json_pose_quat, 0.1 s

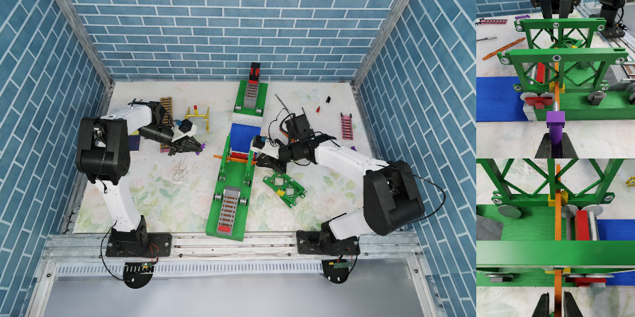R 254 -87 114, 11 71 -69, 98 -18 -2, 15. L 297 122 136, -17 -91 -39, -98 19 -1, 9. Camera -171 13 890, 49 -3 -87, -1 -100 2
{"right": {"position": [0.254, -0.087, 0.114], "rotation": [0.257, -0.708, -0.588, -0.295], "gripper": 0.015}, "left": {"position": [0.297, 0.122, 0.136], "rotation": [0.422, 0.529, -0.644, 0.356], "gripper": 0.009}}

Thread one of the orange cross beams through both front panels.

{"right": {"position": [0.249, -0.098, 0.123], "rotation": [0.262, -0.707, -0.590, -0.289], "gripper": 0.014}, "left": {"position": [0.294, 0.101, 0.137], "rotation": [0.425, 0.527, -0.642, 0.360], "gripper": 0.000}}
